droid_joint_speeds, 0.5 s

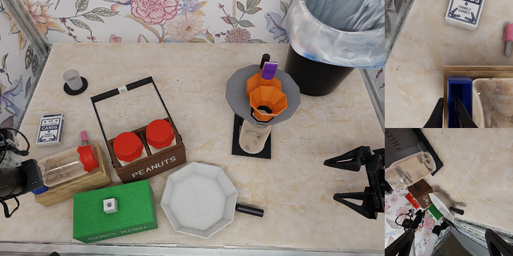R joints -35 85 52 -75 -49 4, 217 -302 121, 27 73 -62, -61 -37 -70, 92. L joints 26 64 38 -39 1 4, 224 414 83, 39 18 -90, 40 -92 -1, 17. Camera 3 -1 710, 51 3 -86, 3 -100 -2

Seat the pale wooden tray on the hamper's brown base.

[0.00, 0.00, 0.00, 0.00, 0.00, 0.00, 0.02, 0.01, -0.01, 0.08, -0.09, 0.01, 0.00, 1.00]
